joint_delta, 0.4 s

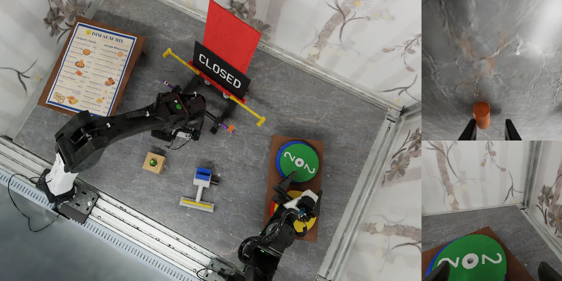R joints 0 74 12 57 9 4, 350 -334 163, 98 -18 -12, -19 -98 -3, 86. L joints -34 129 95 -71 -11 43, 325 137 25, -8 32 -95, -98 -19 2, 29. Camera 203 -118 1022, 16 9 -98, 46 -89 -1

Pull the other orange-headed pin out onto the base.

R603475542390486481485 L501474533462501501501
